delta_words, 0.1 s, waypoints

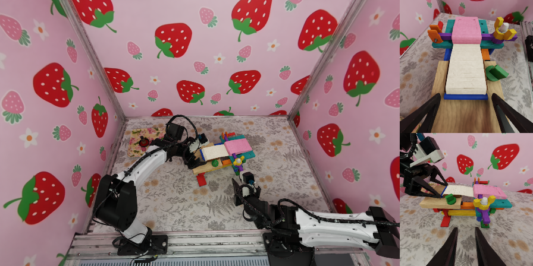R 155 690 308, -30 26 92, 95 0 31, 32. L 5 707 441, 73 65 21, 29 -1 -96, 89. Camera 893, 0 78 63, 100 0 0

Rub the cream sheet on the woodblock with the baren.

R right 0 tipaway 0 open 1 L left 33 up 32 away 11 tipaway 1 open 1
